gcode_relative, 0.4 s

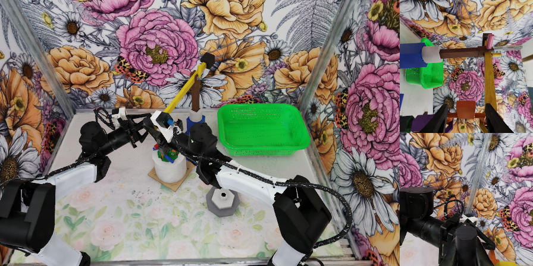R 344 91 343, 51 85 12, 82 -53 23, 19. L 420 109 278, 58 -81 8, -7 4 100, 46. Camera -145 -50 876, 65 -1 -76, -2 -100 0

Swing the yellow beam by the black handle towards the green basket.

T1 G91 G1 X0.0 Y0.2 Z-1.7 A-0.2 B0.4 C0.0 S0.0
T2 G91 G1 X1.0 Y0.0 Z0.1 A0.0 B0.5 C0.0 S47.7
